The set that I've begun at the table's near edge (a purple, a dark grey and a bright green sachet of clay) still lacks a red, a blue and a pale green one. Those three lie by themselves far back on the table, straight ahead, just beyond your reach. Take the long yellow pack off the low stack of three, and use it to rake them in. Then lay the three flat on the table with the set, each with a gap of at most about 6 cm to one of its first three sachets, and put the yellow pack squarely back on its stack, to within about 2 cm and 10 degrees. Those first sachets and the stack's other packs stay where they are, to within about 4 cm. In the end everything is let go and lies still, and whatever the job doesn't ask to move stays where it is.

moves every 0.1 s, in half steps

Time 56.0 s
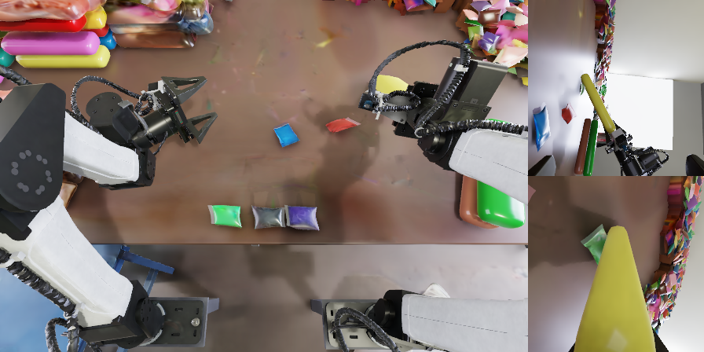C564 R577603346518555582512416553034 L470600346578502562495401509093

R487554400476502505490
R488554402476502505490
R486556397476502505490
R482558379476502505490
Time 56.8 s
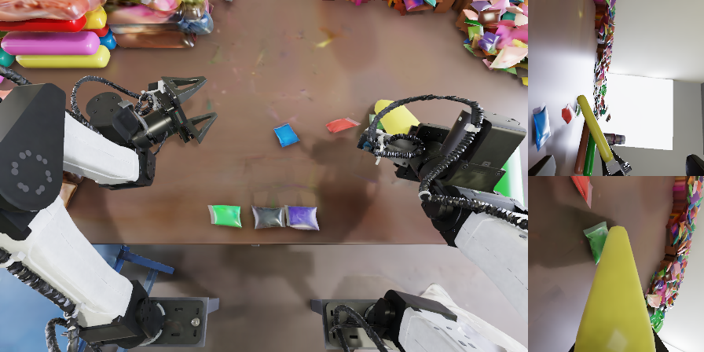C564 R573603322519554582513416552034 L470600346578502562495401509093

R483560400476502505490
R492530440479500503490
R499502474483500501490
R503474492487500501490
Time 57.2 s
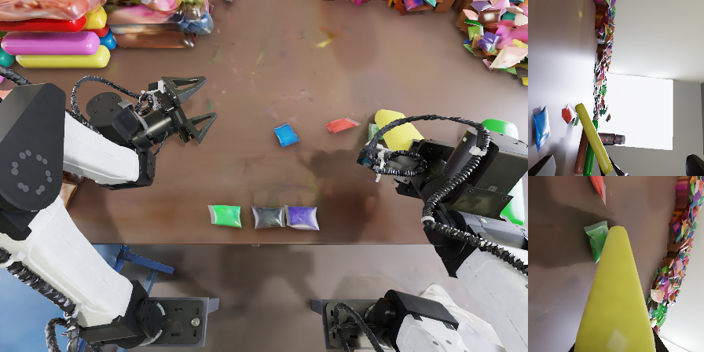C564 R572602316519555581514417554034 L470600346578502562495401509093

R504472494489500501490
R502454504497498499490
R500444509502496499490
R496430515504494498490
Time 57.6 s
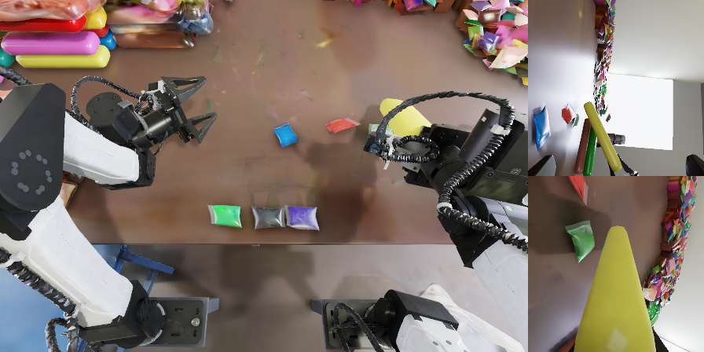C564 R572594319520553582513415552034 L470600346578502562495401509093

R496446511504494498490
R467464515509482500490
R437488520510468502490
R441496516508470503490
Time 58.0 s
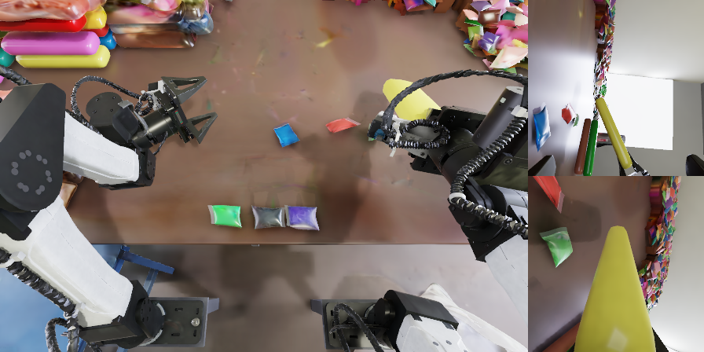C564 R570586322516548586511412547034 L470600346578502562495401509093

R426504521514462502490
R420520521516458501490
R429526517512462501490
R421528519512458503490
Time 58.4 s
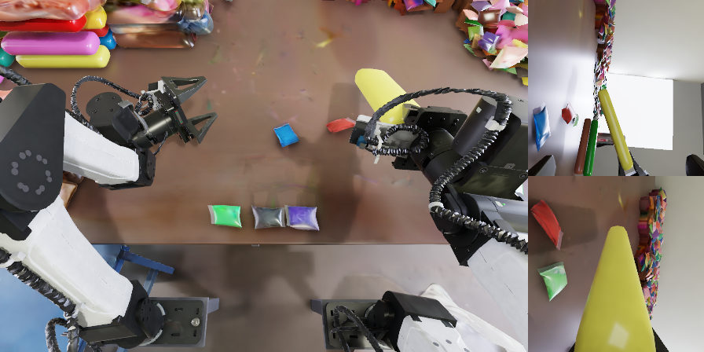C564 R560588325501542591506409541034 L470600346578502562495401509093

R414522524519456502490
R427518518516462501490
R419520519518458501490 L507500506
R415514521522456501490 L512500512
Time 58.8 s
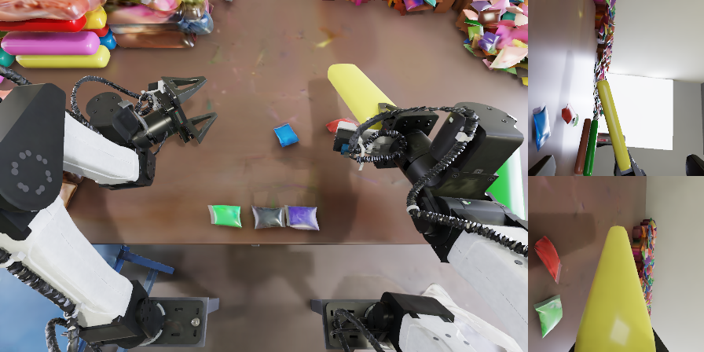C564 R551591329486535593502407535034 L470600346578502562495401509093

R426512516518460501490 L509500511
R418516513520456500490 L521500521
R412510514524454500490 L530500532
R424510511520460500490 L526502532
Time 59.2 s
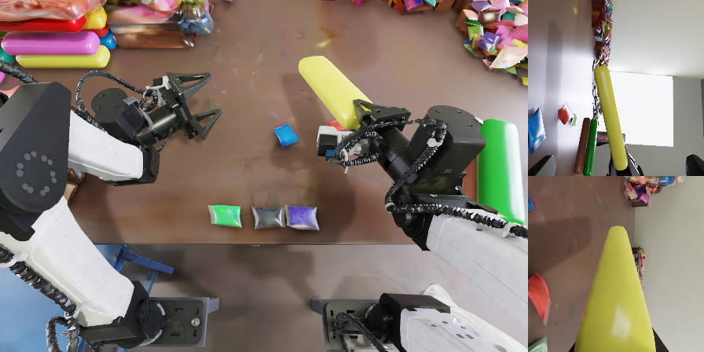C564 R540594333469527591498404528034 L473598347580500560496400506093

R422514507520460500490 L524512533495496498500
R427506505522462501490 L519522533490494498500
R427510505522462501490 L520524535490494498500
R444510497515468500490 L515524528490494498500
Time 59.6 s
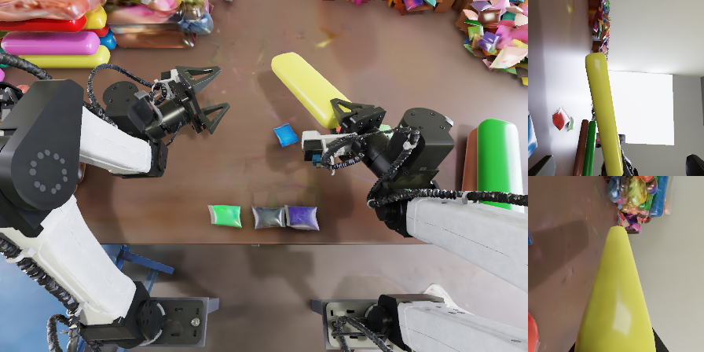C564 R531596336456520587496402521034 L477597350580499560496400505093

R451504494515472500490 L510522526490494498500
R455500494514474498490 L507524525490494498500
R454506495513476499490 L510522526490494498500
R458510495508476498490 L511522524491496500500
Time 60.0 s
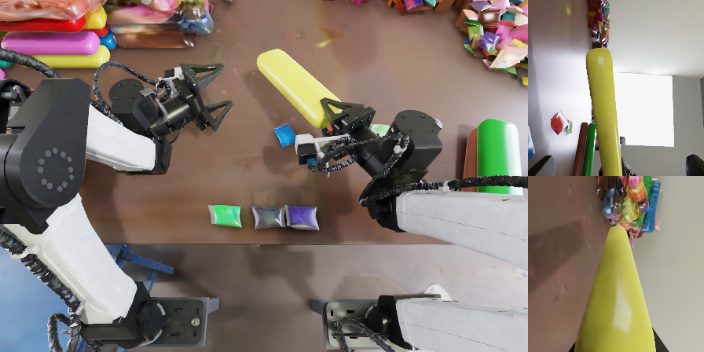C564 R527596336448515584496401515033 L479597352579499561495400505093

R463508497508480498490 L510522522491496500500
R466504498508480498490 L507524521491496500500
R465502501510482498490 L507524521491496500500
R465502501510480498490 L509526520491496500500
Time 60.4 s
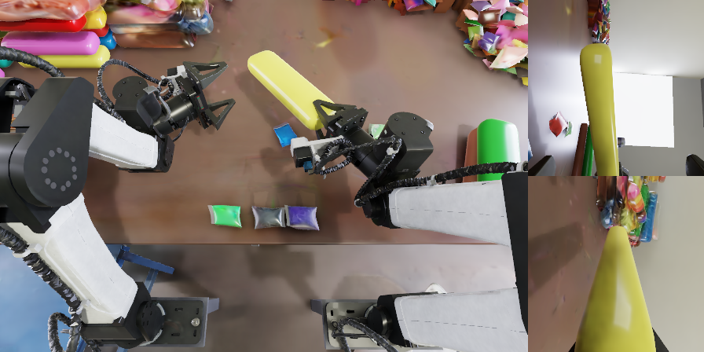C564 R523597337444512582496401512033 L480597353579500561495400505093

R470502501508484498490 L508524518491496500500
R477502497505486498490 L506522517491496500500
R482500495505488496490 L502522514493496499500
R485502496503490497490 L500522515493496499500
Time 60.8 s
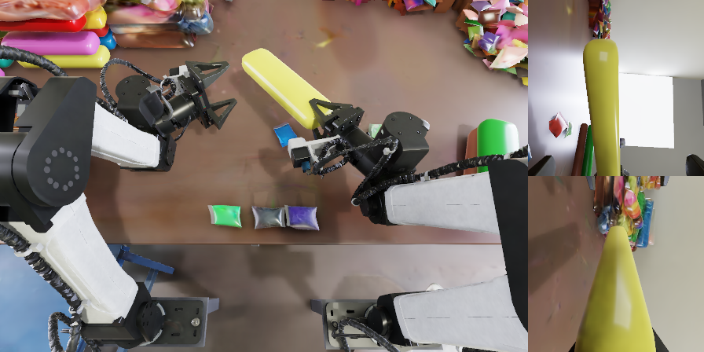C564 R522597337442511580496401510033 L481597354579500561495400506093

R485504496503490497490 L500522515493496499500
R488504497501492497490 L500520515493496499500
R488504497501492497490 L501516511494498501500
R492506497 L501510506
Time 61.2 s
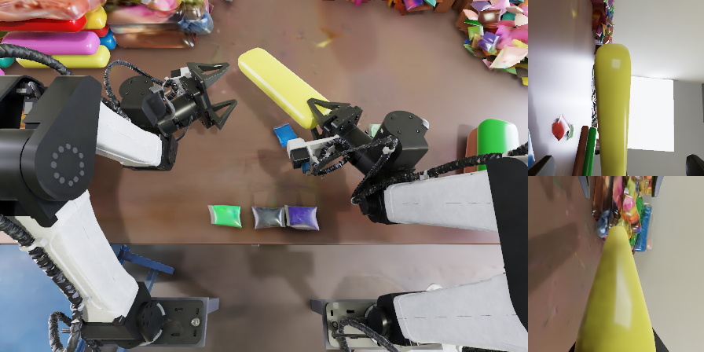C564 R521597337439510579495400508033 L481599355578501562495400508093

R495506498 L501506502
R497506499 L500504500
hold
hold
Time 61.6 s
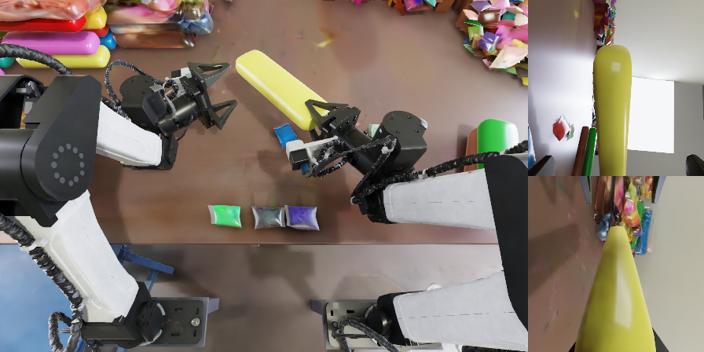C564 R520597336438510578494401508033 L481600355578502562495401510093

hold
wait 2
L525502517
L549504535
L549504535
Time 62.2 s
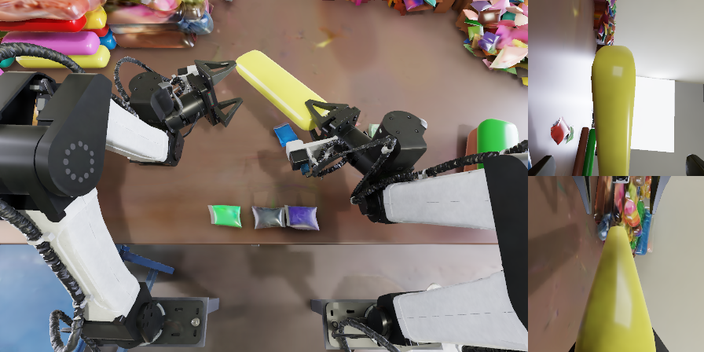C564 R520597336438510578494401508033 L486600358579502561495401509093

L550504537
L540504539
L537504542500494500500
L526504528
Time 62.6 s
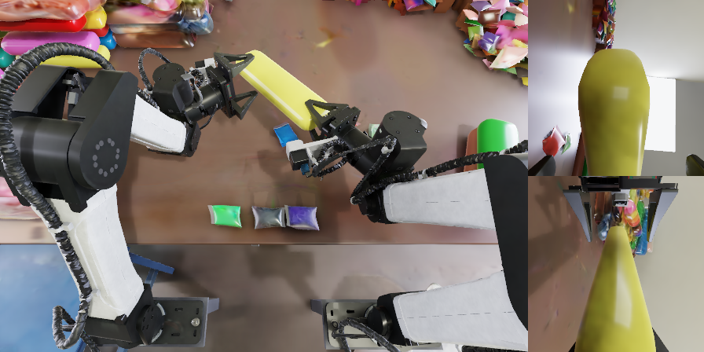C564 R520597336438510578494401508033 L494601364580502560496400509093

L522506523
L515504524
L516502526
L517500519
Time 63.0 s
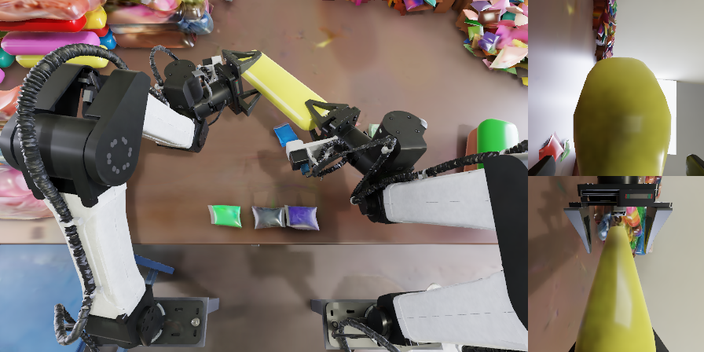C564 R520597336438510578494401508033 L497602367579502561496401509093

L516502515
L513502514
L511502515
L511500515
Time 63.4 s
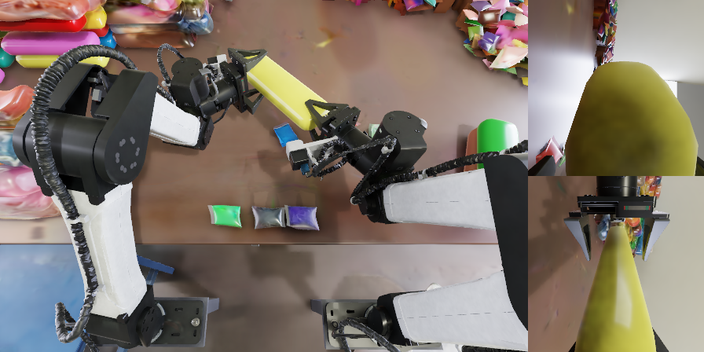C564 R520597336438510578494401508033 L500602369579503561496401510093

L510500513
L507498510
L502500505
L500498504
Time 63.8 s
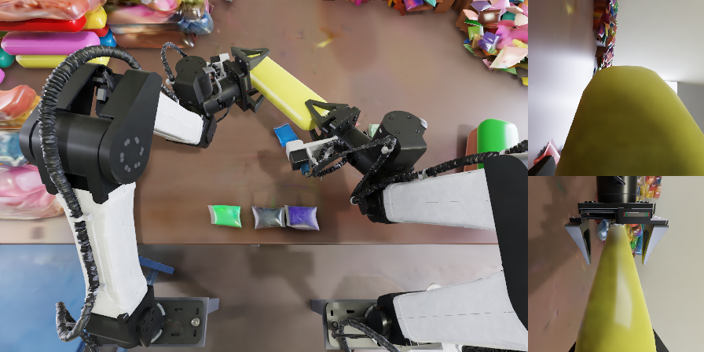C564 R520597336438510578494401508034 L501602370579503562496401510093

L497498503
L499498503
L499498503
L499498503502498499460
L499498503502498499460
L499498503502500499460
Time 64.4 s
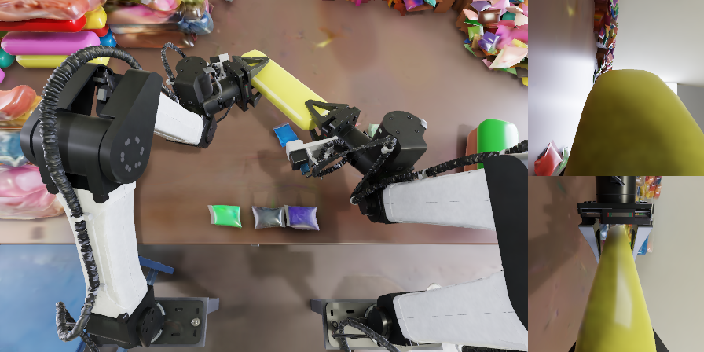C564 R520597336438510578494401509034 L501603370578503562496401510050

L500496500502500499460
L500496500502500499460
R500496500 L499498498502500499464
L499498498502500499465
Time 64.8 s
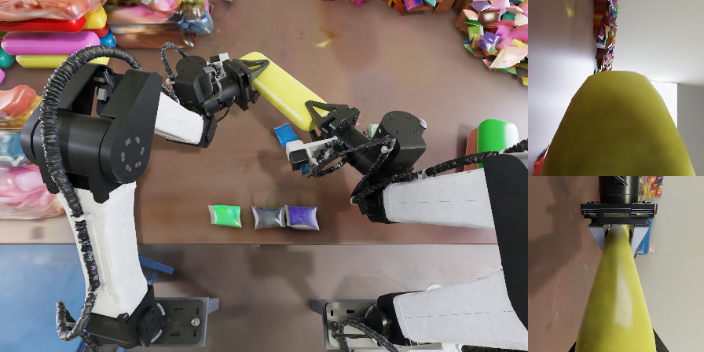C564 R520598336438511578494401510034 L501602370578503562496401510036

L499498498502500499465
hold
hold
hold
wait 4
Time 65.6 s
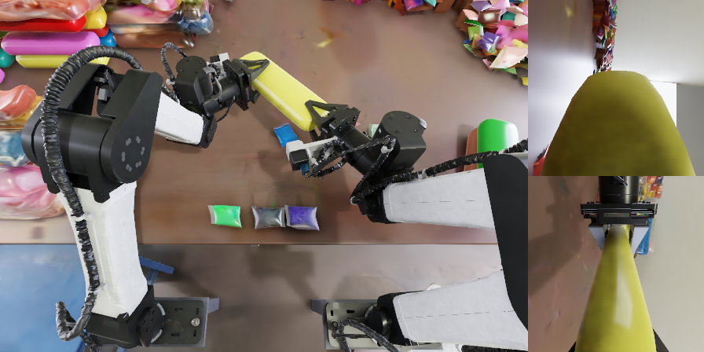C564 R520598336438511578494401509034 L501602370578502562495401509036

R500498500500500500540
R502498499500502500540
R502500499500500500540
R500512496494500501524 L501494497
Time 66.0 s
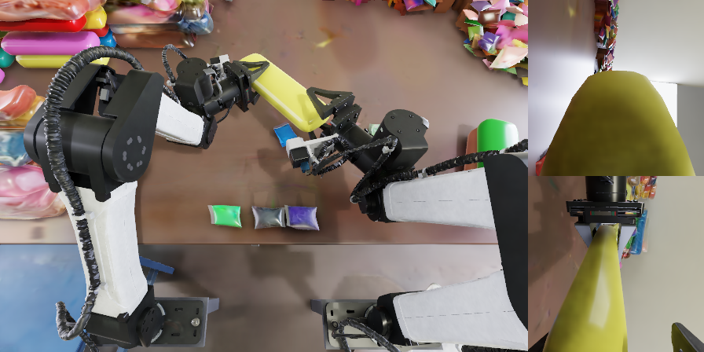C564 R520595337438507578495400505081 L501603370578503562495401510036

R499518494491500500518 L500492500
R500518496491500500507 L500490500
R500518496493500499500 L500490500
R500518496493500499500 L500490500
R500516496493500499500 L500490500
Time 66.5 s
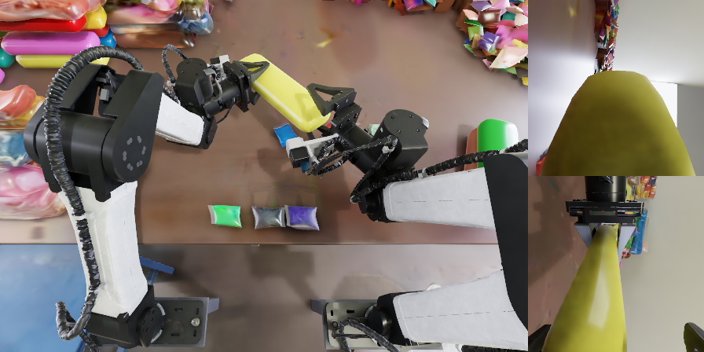C564 R520595337438508578495400506094 L501603370578503562496401510036

R518514472489502501500 L500490500
R538510448486504502500 L500492500
R553502428486506504500 L500492500
R545496444491504504500 L500492500
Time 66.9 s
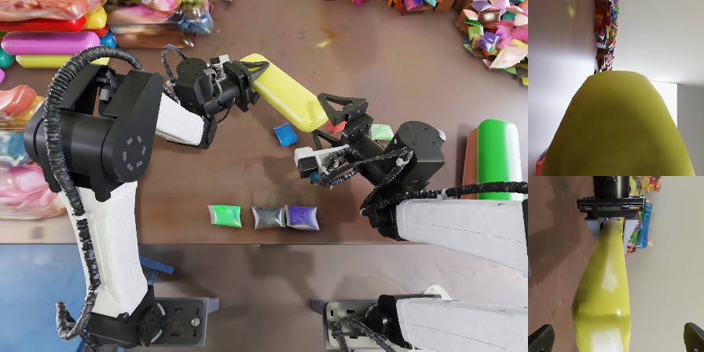C564 R525595330442511580496401510094 L501603370578503562495401510036

R528494456480506509500 L500492500
R518492463465510514500 L500492500
R514484472455518518500 L500494500
R510486489447524520500 L500494500
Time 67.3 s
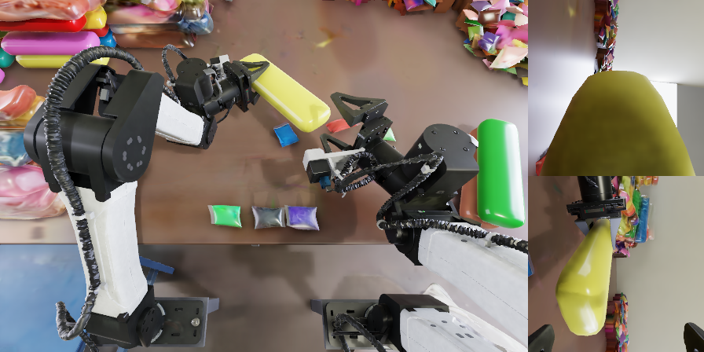C564 R528588324444514582502402518094 L501603370578503562495401510036

R508494507441528520500 L500494500
R506496513437530520500 L500494500
R509492509438532519500 L500494500
R510488507440534518500 L500494500
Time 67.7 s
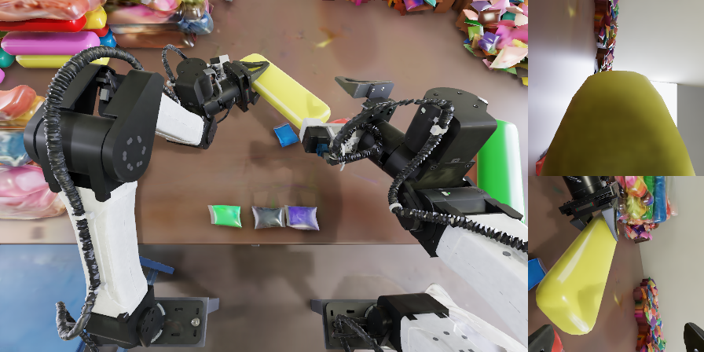C564 R527582327452530583515410541094 L501603370578503562495401510036

R505488506443534519500 L500494500
R503488507443534519500 L500494500
R497496517445534519500 L500494500
R491506528443534519500 L500494500
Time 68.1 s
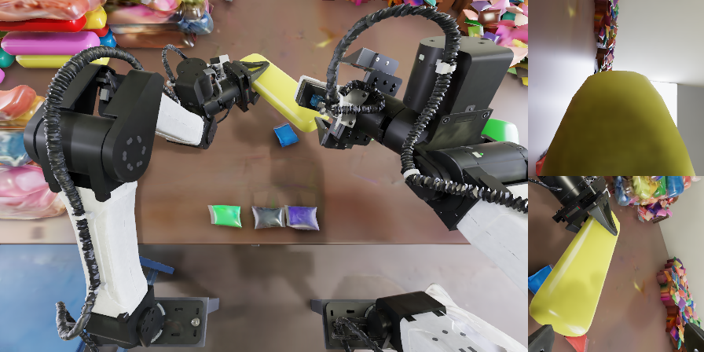C564 R525576329460545580530424558094 L501603370578503562496401510036

R482524537442534518500 L500494500
R478528543445534519500 L500494500
R472524546447534518500 L502494499
R471520548449534519500 L500496500
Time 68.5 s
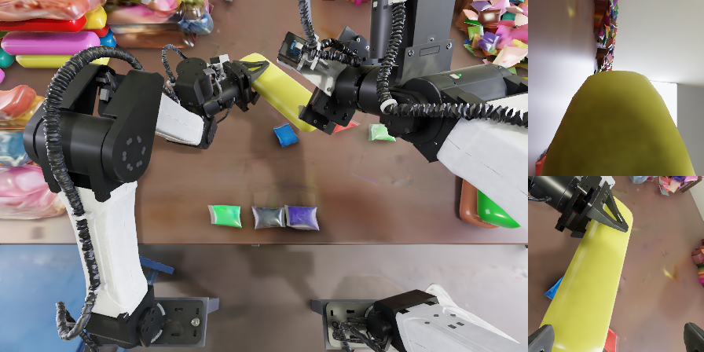C564 R519578336466562571545445570094 L501603370578502562495401510036

R470516549451534518500
R469518547451534518500
R468522545449534519500
R467524544449532519500
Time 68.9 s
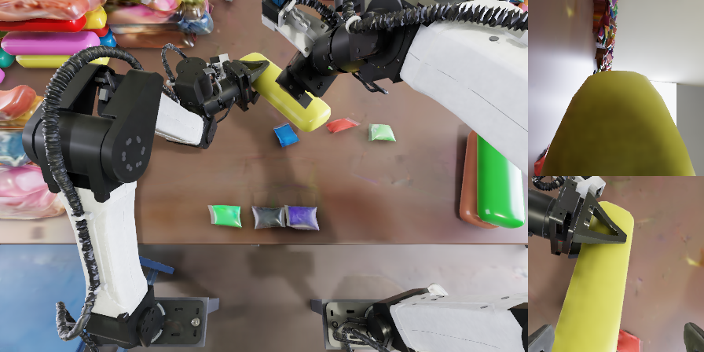C564 R513578346469573561561465571094 L501603370578502562495401509036

R480526524461524511500
R481526517463522510500
R482526515463518510500
R477520526466518511500
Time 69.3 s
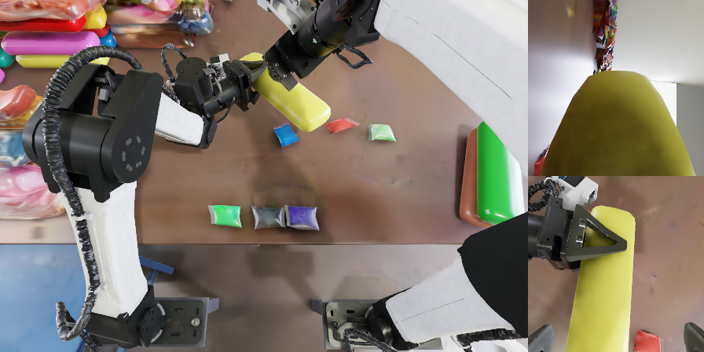C564 R510578350471579554569479569094 L501603370578502562495401509036

R482524515473512508500
R485528505473508508500
R481526502475506507500
R478518510477506508500
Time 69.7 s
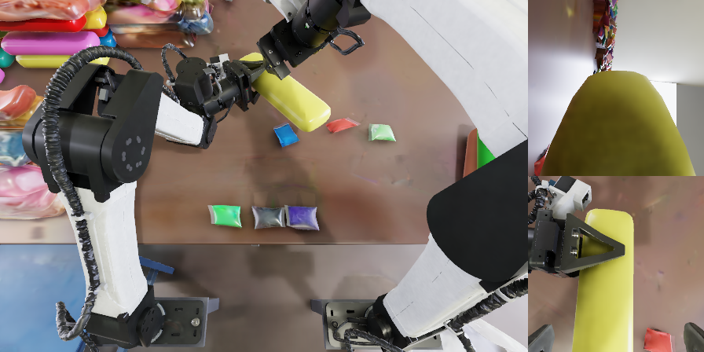C564 R508579354472583548576488564094 L501603370578502562495401509036

R478522510477504508500
R479526507477504508500
R479526507477504508500
R480526505479504507500
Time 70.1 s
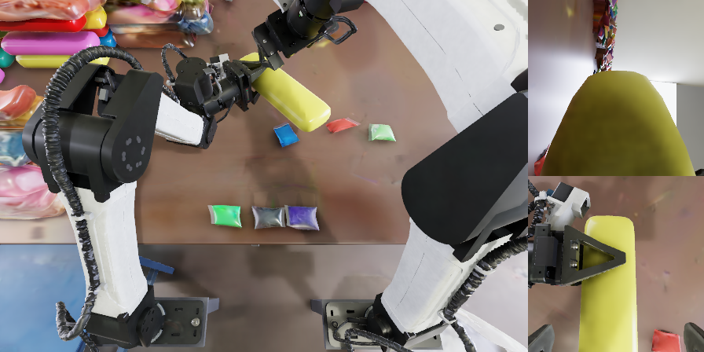C564 R506579357472585544578494562094 L501603370578502562495401509036

R483524501483500506500
R487524495485498505500
R489524494488496503500
R488522497491496504500
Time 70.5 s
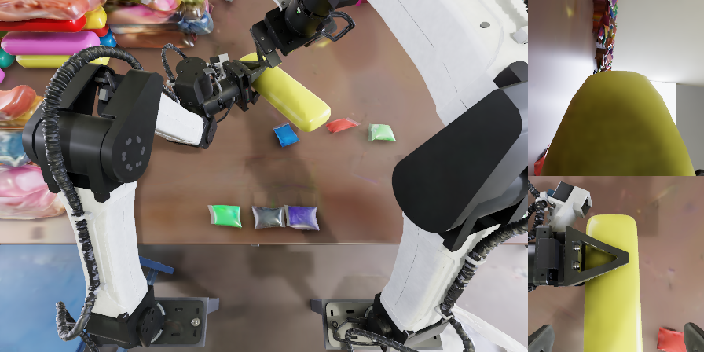C564 R506579356472587541579497561094 L501603370578502562495401509036

R489522501493496503500
R489522501493496503500
R489520501493496503500
R494514501
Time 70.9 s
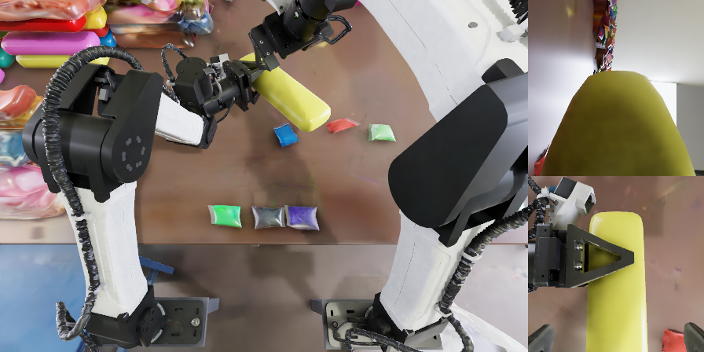C564 R505581356470587539579500561094 L501603370578502562495401509036

R496504502
R500496500
R501492502
R503496501
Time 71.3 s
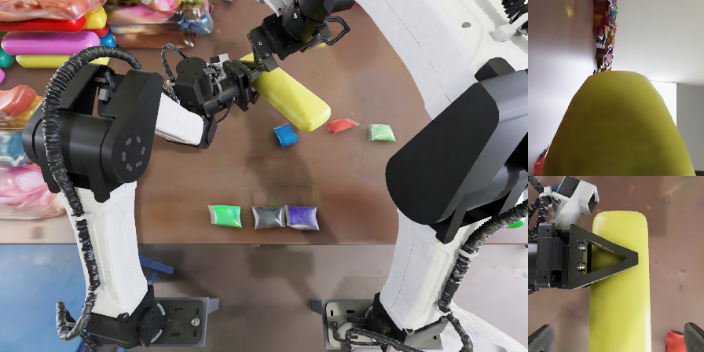C564 R504582356469588537578501562094 L501603370578502562495401509036

R503496501
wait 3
R503528501
R503558501
R504580498
R502548504507502501500
